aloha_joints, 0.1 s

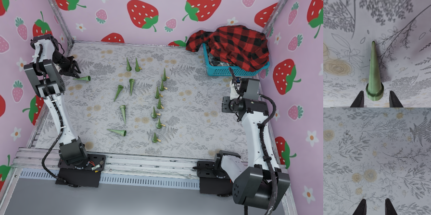R joints -7 55 46 -47 -4 -6, 259 -327 156, 56 0 -83, -1 -100 0, 22. L joints 24 143 131 -80 21 -67, 457 439 48, 8 -35 -93, 100 4 8, 30. Camera -186 -38 876, 49 1 -87, 6 -100 2
[0.413, 2.504, 2.282, -1.403, 0.369, -1.175, 0.32, -0.129, 0.963, 0.803, -0.812, -0.070, -0.105, 0.23]

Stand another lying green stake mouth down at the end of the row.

[0.412, 2.481, 2.160, -1.288, 0.357, -1.178, 0.32, -0.129, 0.963, 0.803, -0.812, -0.070, -0.105, 0.24]
